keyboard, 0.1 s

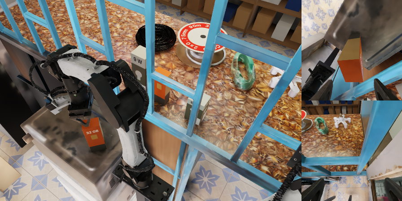R 399 503 235, 49 55 68, 81 0 -59, 94. L -222 675 477, 7 99 -12, -8 12 99, 66. Camera 828, 0 78 63, 100 0 0

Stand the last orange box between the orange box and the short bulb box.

L> d3 f2 s2 q2 x1
